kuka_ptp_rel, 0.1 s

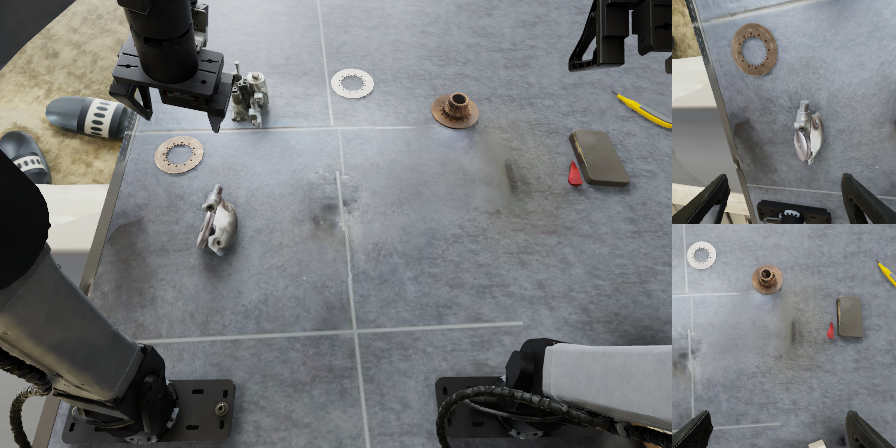R joints -14 78 99 -84 -6 -11, 276 -281 311, 47 -1 -88, -3 -100 0, 93. L joints -13 99 96 -84 -12 -8, 322 193 191, 9 19 -98, -7 -98 -20, 81. Camera -43 9 554, 50 -2 -87, -1 -100 1

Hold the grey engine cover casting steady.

L: PTP_REL {A1 -1.00, A2 3.47, A3 1.26, A4 -0.66, A5 -0.63, A6 -1.23}
L: GRIP(73.7)
